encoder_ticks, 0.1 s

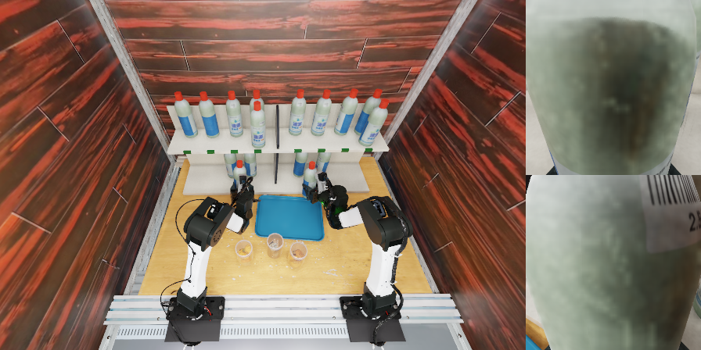R joints 12 118 47 60 -17 0, 488 -150 100, 86 48 -19, 48 -88 -5, 58. L joints -27 124 52 62 -37 1, 496 175 92, 97 20 -14, 18 -98 -12, 58. Camera -107 63 902, 63 1 -78, 0 -100 -1
2187,3388,2581,2731,1860,2048,58,1743,3460,2636,2758,1623,2055,58

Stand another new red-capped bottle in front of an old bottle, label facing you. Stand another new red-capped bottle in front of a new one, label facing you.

2199,3271,2547,2764,1945,2056,46,1779,3340,2571,2816,1715,2060,46
